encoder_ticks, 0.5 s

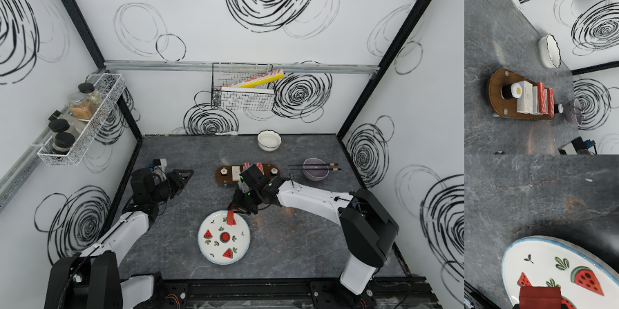R joints 43 107 71 -25 -25 58, 267 53 84, 2 61 -79, -11 -79 -61, 24. L joints 4 74 33 17 40 -51, 359 221 176, 74 -59 -31, 0 -47 88, 47. Camera -57 67 800, 64 -2 -77, -1 -100 1
2541,3261,2856,1762,1760,2704,24,2096,2893,2419,2236,2499,1468,47

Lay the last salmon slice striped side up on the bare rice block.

2414,3257,2731,2210,1511,2856,13,2030,3034,2368,2567,2642,1249,47
